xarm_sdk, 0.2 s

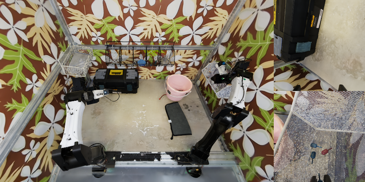R 485 -509 285, 68 10 -72, 14 -99 -1, 6. L 337 334 277, 64 -12 -76, -76 -21 -61, 45. Camera -116 65 882, 63 0 -78, 0 -100 0
right.set_servo_cartesian([485.3, -509.0, 284.5, -179.1, -43.7, 7.2])
right.set_gripper_position(54)
left.set_servo_cartesian([336.5, 334.3, 276.7, -141.2, -13.2, -84.8])
left.set_gripper_position(408)

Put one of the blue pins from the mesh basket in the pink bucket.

right.set_servo_cartesian([493.1, -468.5, 337.6, -182.7, -50.7, 7.5])
right.set_gripper_position(0)
left.set_servo_cartesian([336.6, 334.6, 276.8, -141.2, -13.1, -84.8])
left.set_gripper_position(409)
